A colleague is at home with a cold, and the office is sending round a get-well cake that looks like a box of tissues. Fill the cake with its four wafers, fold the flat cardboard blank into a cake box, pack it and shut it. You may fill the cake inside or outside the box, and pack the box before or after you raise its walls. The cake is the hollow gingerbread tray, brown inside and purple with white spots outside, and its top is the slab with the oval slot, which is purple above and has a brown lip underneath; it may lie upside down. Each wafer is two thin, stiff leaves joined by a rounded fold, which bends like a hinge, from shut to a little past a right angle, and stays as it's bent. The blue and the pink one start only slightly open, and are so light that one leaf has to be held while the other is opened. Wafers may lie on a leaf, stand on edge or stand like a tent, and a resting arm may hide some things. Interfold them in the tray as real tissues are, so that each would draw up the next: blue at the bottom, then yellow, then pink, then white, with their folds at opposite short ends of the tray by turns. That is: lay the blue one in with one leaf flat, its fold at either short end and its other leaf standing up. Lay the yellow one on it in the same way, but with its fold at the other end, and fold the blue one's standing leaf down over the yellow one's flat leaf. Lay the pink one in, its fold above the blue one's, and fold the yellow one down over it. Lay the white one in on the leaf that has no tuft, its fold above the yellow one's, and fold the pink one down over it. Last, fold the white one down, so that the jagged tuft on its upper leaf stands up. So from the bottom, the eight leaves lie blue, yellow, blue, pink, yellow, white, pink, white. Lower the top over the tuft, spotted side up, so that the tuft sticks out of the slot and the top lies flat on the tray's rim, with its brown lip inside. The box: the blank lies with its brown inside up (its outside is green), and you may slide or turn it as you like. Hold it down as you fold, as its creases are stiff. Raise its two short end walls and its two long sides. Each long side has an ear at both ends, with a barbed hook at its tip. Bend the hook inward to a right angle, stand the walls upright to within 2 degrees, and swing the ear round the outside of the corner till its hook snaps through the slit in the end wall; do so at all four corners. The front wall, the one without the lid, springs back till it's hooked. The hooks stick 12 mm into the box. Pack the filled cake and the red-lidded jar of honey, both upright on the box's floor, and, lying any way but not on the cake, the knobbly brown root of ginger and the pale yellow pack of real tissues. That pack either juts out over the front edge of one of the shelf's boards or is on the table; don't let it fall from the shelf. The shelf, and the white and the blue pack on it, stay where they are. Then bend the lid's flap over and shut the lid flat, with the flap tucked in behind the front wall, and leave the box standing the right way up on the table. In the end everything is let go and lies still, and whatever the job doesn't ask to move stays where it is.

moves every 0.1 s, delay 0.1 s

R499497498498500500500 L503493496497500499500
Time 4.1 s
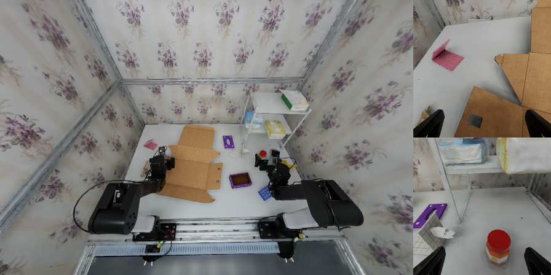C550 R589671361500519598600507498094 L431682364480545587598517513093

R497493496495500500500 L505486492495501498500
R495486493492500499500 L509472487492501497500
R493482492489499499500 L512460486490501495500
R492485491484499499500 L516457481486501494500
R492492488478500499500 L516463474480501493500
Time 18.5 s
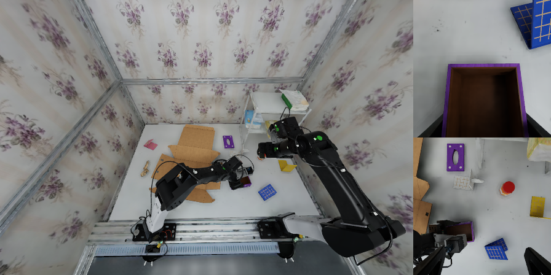C550 R574632341499589546600501500094 L549690328562578508517497401073

L466432516503476497500
L460454516502473498500
L455475515500471501500
L454487515500470501500
L456487517501470500500
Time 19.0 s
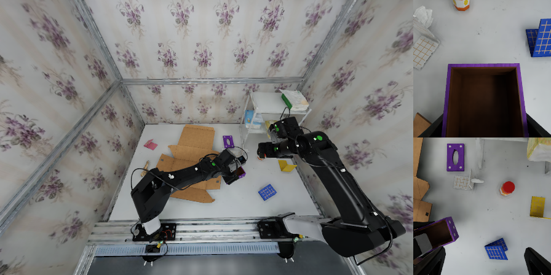C550 R574632341499589546600501500094 L537675332559577525541498409073

L458483519503470499500
L459479521504469497500
L459479521505469497500
L457481520505469497500
L457483520505469498500
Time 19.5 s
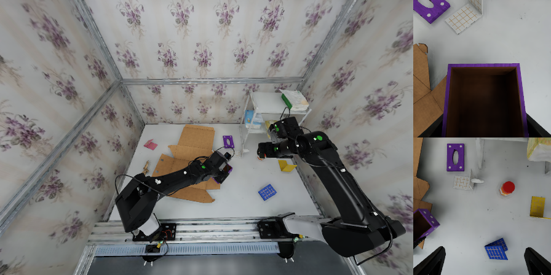C550 R574632341499589546600501500094 L520676337545579541569498428073

L456484520505469498500
L456487519505469498500
L454491518504469498500
L456499517504471499500
L459506516505472499500
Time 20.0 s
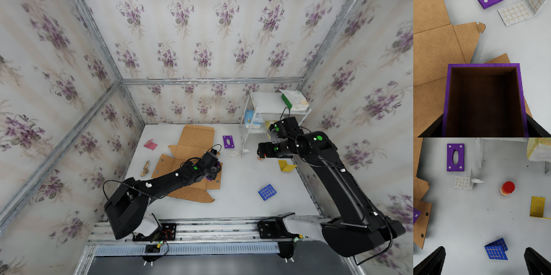C550 R574632341499589546600501500094 L503677342526579555591499458073

L467513514506477499500
L475515514507480498500
L485513515508486497500
L493514516508489497500
L498511514507493498500
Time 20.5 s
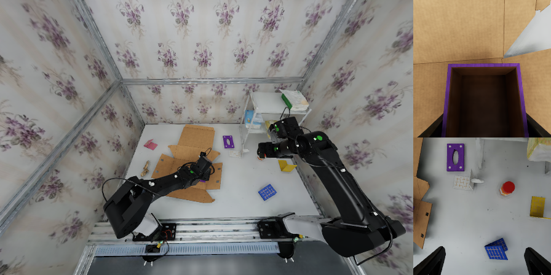C550 R574632341499589546600501500094 L493688343514580558597501476073

L500506513507495498500
L501499513507496498500
L501496512507496498500
L500498511506496499500
L499500509505496500500
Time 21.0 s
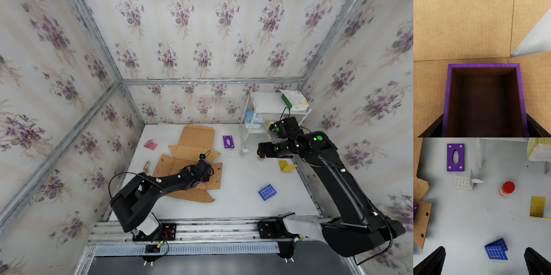C550 R574632341499589546600501500094 L493693345514578561598499478073

L498502507504496500500
L497504505503497501500
L496504503502497501500
L496503502501497502500
L496503501500497502500
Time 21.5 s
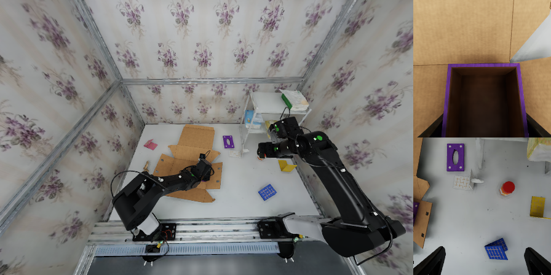C550 R574632341499589546600501500094 L493693347515576563598498479073

L495503501500497502500
L495503501500497502500
L495503501500497502500
L495503501500497502500
L496503501500498502500
L496503500500498502500
L496503500
L496503500
L496503500
L496503500
L496503500500498502518
L496503500500499502518
L497501499500499502512
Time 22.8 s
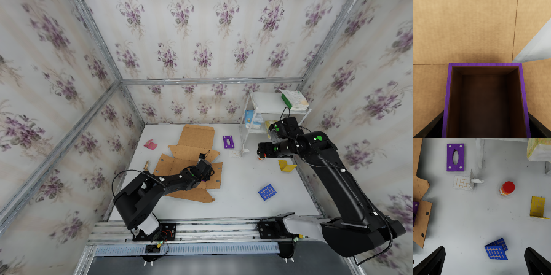C550 R574632341499589546600501500094 L492696347512577563598500481090

L500494501
L501492502
L502492502
L503492502
L503492502
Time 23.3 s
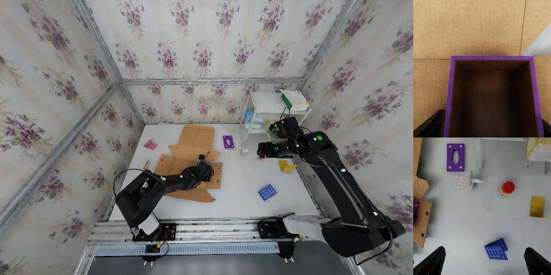C550 R574632341499589546600501500094 L491696346511577563598501482090

L503480502
L503469501
L504458502502501498500
L506449504503501497500
L504455503503501497500
L502464501
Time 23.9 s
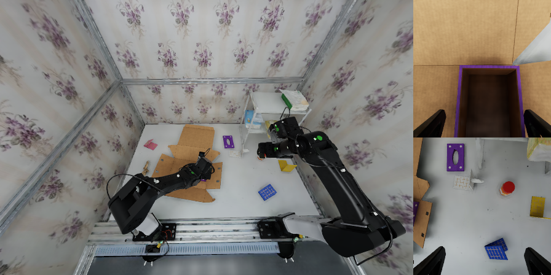C550 R574632341499589546600501500094 L492686347511577563598501482090

L500475498
L501479499
L502481501
L504481502503501498500
L504481503503501497500
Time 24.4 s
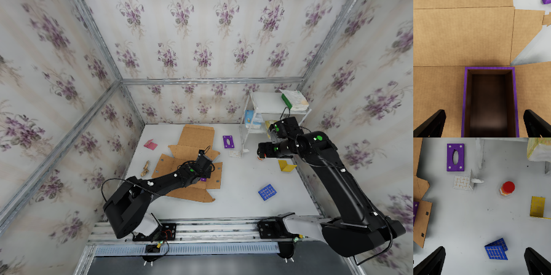C550 R574632341499589546600501500094 L491684346509578561598503482090

L505481504504501497500
L505481505504501496500
L506480505504501496500
L506480505504501496500
L506480505504501496500
L506481505504501496500
L506481505504501496500
L505483504504501496500
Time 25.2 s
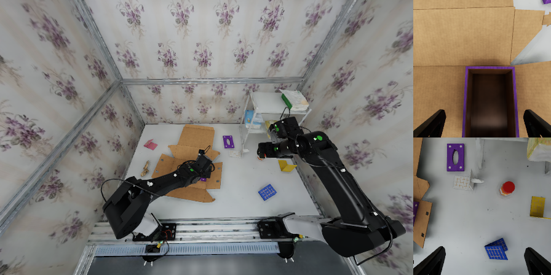C550 R574632341499589546600501500094 L491683346509578562598502482090

L504487503503501497500
L504489502502501498500
L503489502502501498500
L503489502502501498500
L504489503502501498500
L504489503502501498500
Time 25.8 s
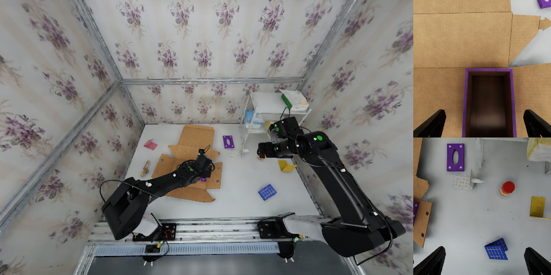C550 R574632341499589546600501500094 L491682346510578562598502482090

L504489503503501497500
L504490503503501498500
L504490502502501498500
L503490502502501498500
L503490502502501498500
L503490503502501498500
R502505496498504501482 L504490502502501498500
R504511493496508502482 L504490502502501498500
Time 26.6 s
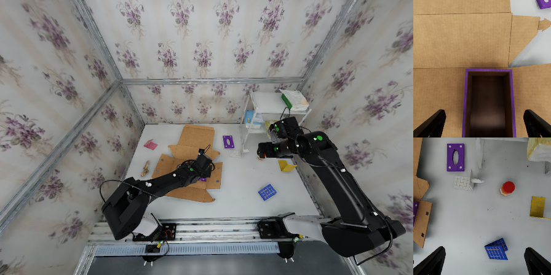C550 R574632341499589546600501499086 L491682346510578562598502482090

R508520487493515504490 L503490503502501498500
R512528482489520506500 L504490503502501498500
R515531479488523507500 L504490503503501498500
R515531478487524507500 L504490503502501498500
R516531476487525508500 L504490503502501498500
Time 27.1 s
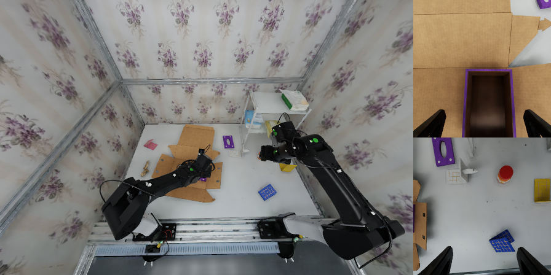C550 R576639337502592538598506482076 L491682346510578562598502482090

R515531476487525508500 L504490503503501498500
R514532475487526508500 L504490502502501498500
R513532475487526508500 L503490502502501498500
R513531475486526508500 L503490502502501498500
R513531475486525508500 L504490503502501498500
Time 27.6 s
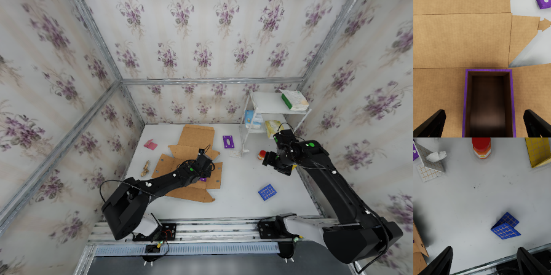C550 R582652329503597523586510449076 L491681346510578562598502482090

R512530475486525509500 L504490502502501498500
R511531474487525509500 L504490502502501498500
R511529475487524508500 L503490502502501498500
R510529476488524508500 L503490502502501498500
R509526479489522508500 L504490503503501497500
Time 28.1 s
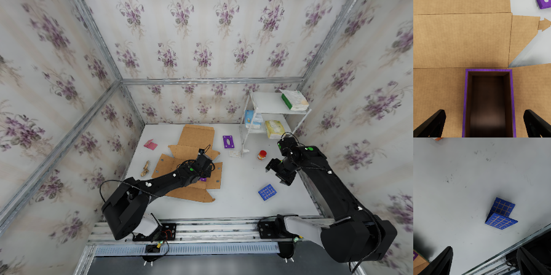C550 R588663321498600508565507425076 L491681346510578562598502482090

R508525480489520507500 L504490503503501497500
R506520483491517506500 L504490502503501498500
R504518485492515505500 L504490502502501498500
R503515487493511505500 L504490503503501497500
R502513488493509504500 L504490503503501498500
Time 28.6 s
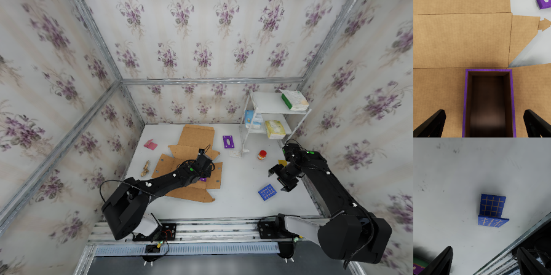C550 R591670316492600501548504412076 L491681346510578562598502482090

R501510490494506503500 L504490502503501498500
R500509490494505502500 L504490503502501498500
R500508491494504502500 L504490503502501498500
R500508491494503502500 L504490503503501498500
R500507491495502502500 L503490502503501498500
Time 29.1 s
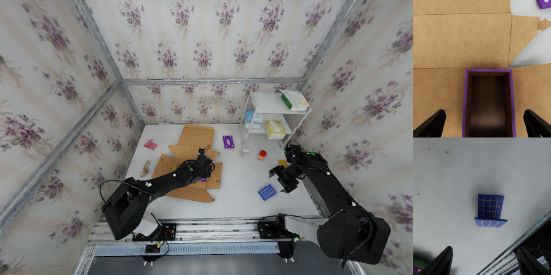C550 R591671315490600500544504410076 L491681346510578562598502482090

R500507491495502501500 L503490502502501498500
R499507491495502501500 L504490502502501498500
R499507491495502501500 L504490502502501498500
R499506491495501501500 L503490502502501498500
R500506491495501501500 L504490502503501498500
R500506491495501501500 L504490503503501497500
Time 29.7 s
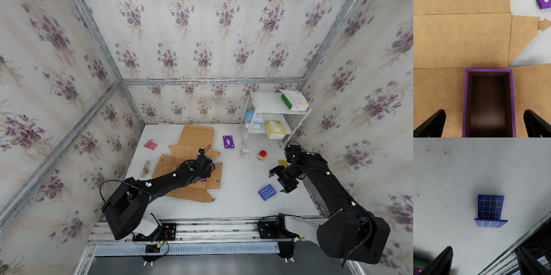C550 R591671316490600500543504410076 L491681346510578562598502482090

R500506491495501501500 L503490503503501497500
R499506491495501501500 L504490502503501498500
R499506491495501501500 L504490502503501498500
R500505492495501501500 L503490502502501498500
R500504493496501501500 L503490503503501497500
R500504493496501501500 L504490502503501497500
R500504493496501501500 L504490502502501498500
R499504493496501501500 L504490502502501498500
R499504493496501501500 L504490503502501498500
R499504493496501501500 L504490503503501498500
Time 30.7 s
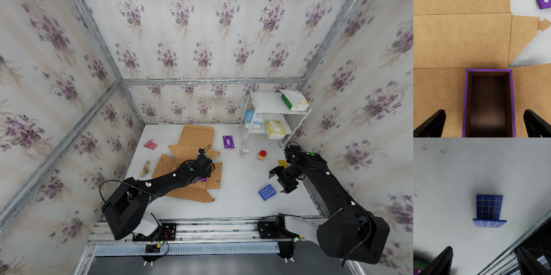C550 R591671315490600499543504410076 L491681346510578562598502482090

R500503493496501501500 L504490503503501498500
R500503493496501501500 L503490502502501498500
R500503494496501501500 L503491502502501498500
R499503494496500501500 L504490503503501497500
R499503494496500501500 L504490503503501498500
R499502494497500501500 L504491502502501498500
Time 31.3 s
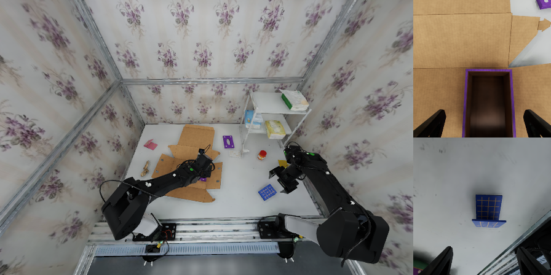C550 R591672315490599498543503410076 L491681346510578562598502482090

R499502494497500501500 L503490503502501498500
R499502494497500501500 L504491502502501498500
R499502494497500500500 L504490502503501498500
R499502494497500500500 L504490503503501498500
R500514494496501501500 L503490503502501498500
R500526493496502501500 L504490502502501497500
R500532494496501501500 L504490502503501498500
R499531498 L504490503503501498500
R499526503 L504491503502501498500
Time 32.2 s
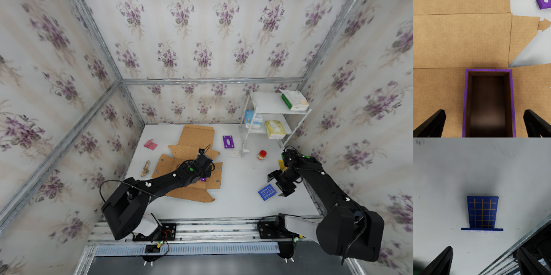C550 R591680312489599494542499409076 L491681346510578562598502482090

R499525503 L504490503502501498500
R499519503 L504490503503501497500
R499515502 L504490502503501498500
R499508502 L504491502502501498500
R499505501 L503490503502501498500
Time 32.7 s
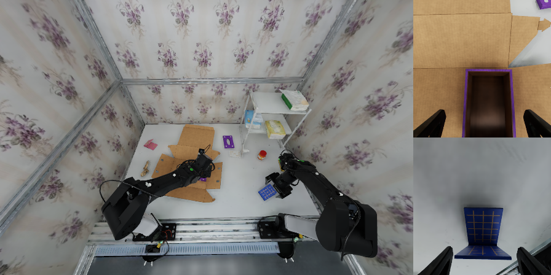C550 R591687313489599495542501409076 L491681346510578562598502482090

R499503499 L503491502502501498500
R499503498 L504490502502501498500
R499503497 L504491502502501498500
R498503496 L504490503503501498500
R498503496 L504490503503501498500
R499503496 L504490503502501498500
R499502496 L504490503502501498500
R498502496 L504490502503501498500
R498502496 L503491502503501498500
R499502496 L503491502502501498500
R499502496 L503491502502501498500
R498502496 L504491502502501498500
R498502496 L503491502502501498500
R498502496 L503491502502501498500
R499502496 L503491502502501498500
R499502496 L504491502502501498500
R499502496 L504491502502501498500
R499502496 L503491502502501498500
R499502496 L503491502502501498500
R499502496 L503491502502501498500
R499501497 L503491502502501498500
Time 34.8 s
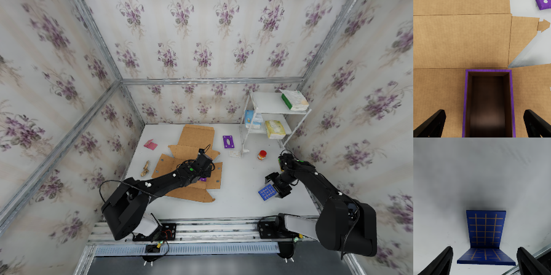C550 R591687313489599496541501409076 L491681346510578562598502482090

R499501498 L503492502502501498500
R499500498 L503493502
L503495502
L503497502
L503497502
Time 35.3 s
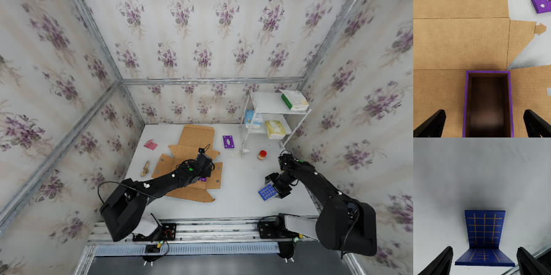C550 R591688313489599495541500409076 L492680346511577563598501482090

L503497502
L503497502
L503497502
L502498501
L502498501
L502498501
L502498501
L502498501
L502498501
L502498501
L502498501
L502499501
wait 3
R500500500501501500495 L495489493499499495495
R500500500501501500495 L490478486497499491495
R500500501501500500490 L482465475494498485490
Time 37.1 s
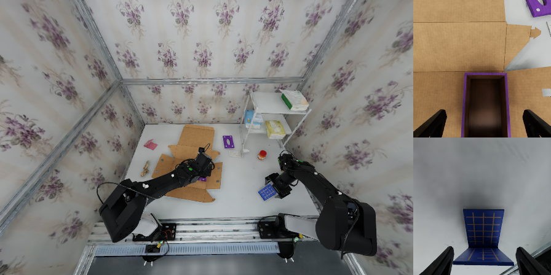C550 R591688312488599494541500409073 L492677346514576564598498481087

R501499502501500499490 L476463464490497482490
R501499502501500499490 L475469456485497481490
R501499502501500499490 L478476452482498482490
R501483502501500499490 L483481451479499482490
R502467502501500499490 L487478453478499482490
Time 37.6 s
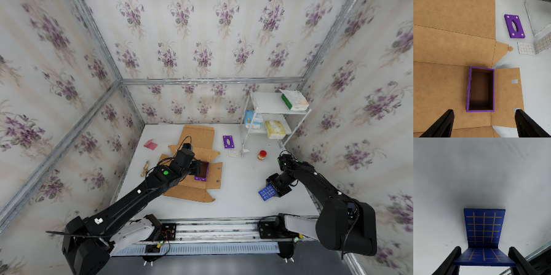C550 R590688312488599494541499409054 L483654335533572562594469486067

R500452507505495500490 L492478456478499483490
R497445511508490500495 L495479459477500484490
R492457510510484501495 L498485464478500487490
R488471509510479501495 L499489468479500489490
R486481510511476501505 L501493473481500491490
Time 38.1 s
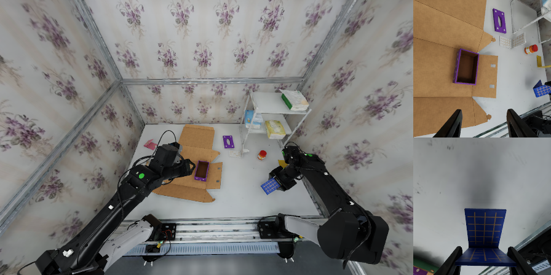C550 R589672316489599503550508414054 L480640324547572550585448494048

R486482515514475501500 L501495478484500493490
R486480520516474501500 L501499483487500495490
R485479523518474501500 L502503486489500497490
R484478526520473501500 L501506490490500498490
R483478527521473501500 L501507493492500499494
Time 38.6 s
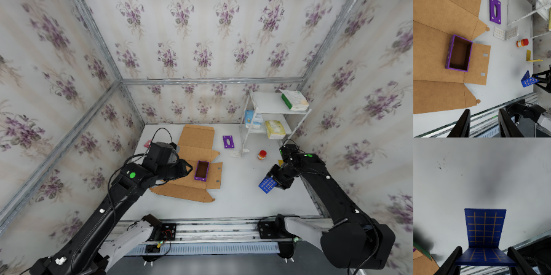C550 R583668319486599510573517434054 L480637319552574543582442499029

R482476527521473501500 L501506495494499500500
R481475527521473501500 L502507496494499500500
R480475527521473501500 L502507497495499500500
R479474526522473501500 L501507497495499500500
R478473525522473500500 L501506497495500500500
